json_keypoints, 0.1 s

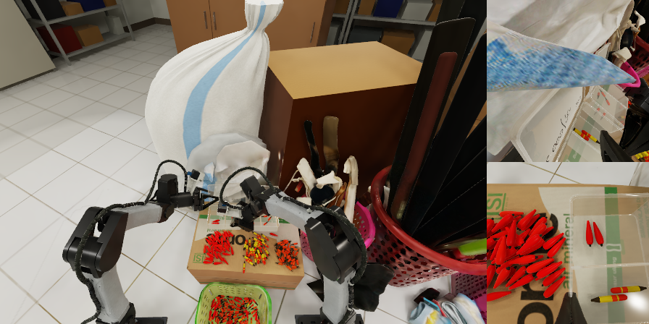R 317 -5 43, 1 61 -79, 100 -4 -2, 1. L 419 75 87, 32 -90 -29, -77 -43 48, 60. Camera -91 -52 800, 70 0 -71, -1 -100 -2
{"right": {"points": [316.1, -77.7, 138.1, 306.6, -4.1, 43.1, 327.7, -4.9, 42.8]}, "left": {"points": [380.6, 183.5, 122.1, 388.7, 58.3, 106.5, 449.8, 92.3, 68.4]}}

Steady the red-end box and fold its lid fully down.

{"right": {"points": [316.1, -77.6, 138.1, 307.3, -4.1, 43.1, 327.3, -4.8, 42.8]}, "left": {"points": [373.1, 177.4, 137.8, 381.0, 53.8, 112.2, 444.7, 90.2, 80.7]}}
